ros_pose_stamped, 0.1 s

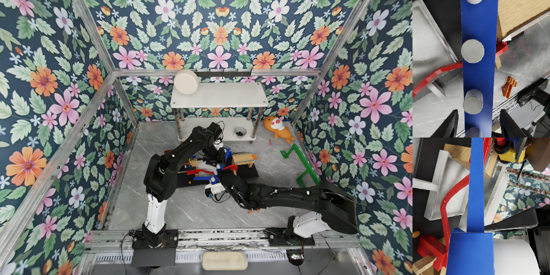R 262 5 155, 81 34 -48, 35 38 86, 11. L 306 3 152, -13 -45 -89, -23 -85 47, 48. Camera -125 84 908, 63 -1 -78, -2 -100 0
right_pose: {position: {x: 0.2619, y: 0.0049, z: 0.1546}, orientation: {x: 0.394, y: 0.764, z: 0.393, w: 0.326}}
right_gripper: {position: 0.0112}
left_pose: {position: {x: 0.3056, y: 0.0026, z: 0.1522}, orientation: {x: 0.962, y: -0.130, z: -0.037, w: 0.237}}
left_gripper: {position: 0.0481}

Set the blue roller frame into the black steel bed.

right_gripper: {position: 0.0000}
left_pose: {position: {x: 0.3055, y: 0.0200, z: 0.1751}, orientation: {x: 0.964, y: -0.130, z: -0.045, w: 0.228}}
left_gripper: {position: 0.0494}
